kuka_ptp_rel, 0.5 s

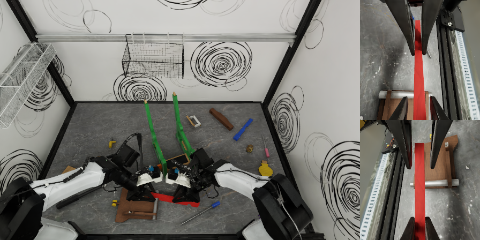R joints 33 86 42 -29 -52 -41, 152 -46 93, -27 75 -60, 93 5 -37, 12. L joints -37 83 46 -35 44 37, 155 43 108, -24 -70 -67, -94 -1 34, 31. Camera -125 -53 897, 64 -1 -77, -1 -100 1

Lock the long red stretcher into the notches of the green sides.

R: PTP_REL {A1 0.00, A2 0.03, A3 0.09, A4 -0.12, A5 0.01, A6 -0.17}
R: GRIP(0.0)
L: PTP_REL {A1 3.88, A2 -1.60, A3 2.89, A4 -8.30, A5 1.04, A6 5.29}
L: GRIP(32.1)
